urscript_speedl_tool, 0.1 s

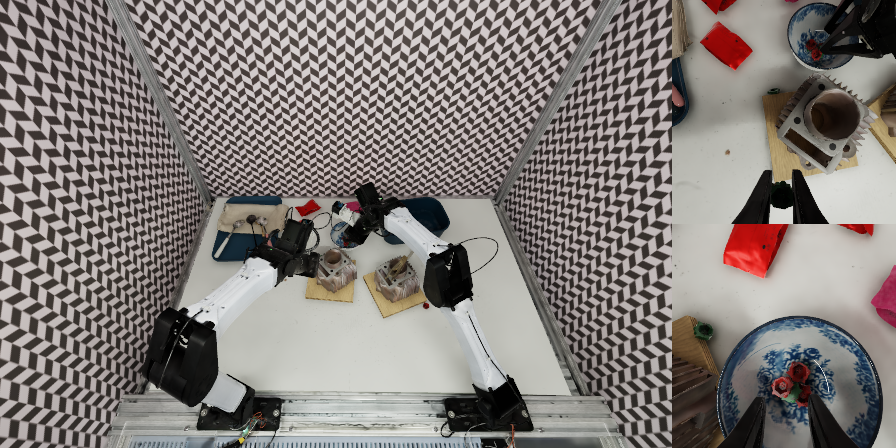R 38 833 626, -45 85 25, 50 1 86, 30. L -85 754 470, 20 83 52, 96 -7 -26, 19. Camera 899, -1 78 63, 100 1 0

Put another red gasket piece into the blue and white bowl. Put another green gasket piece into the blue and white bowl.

speedl(in_tool([-0.127, -0.058, -0.210, 0.01, -0.16, 0.26]), a=5) # right
rq_move(172) # right
speedl(in_tool([0.239, 0.052, 0.047, -0.09, -0.09, 0.04]), a=5) # left
rq_move(253) # left
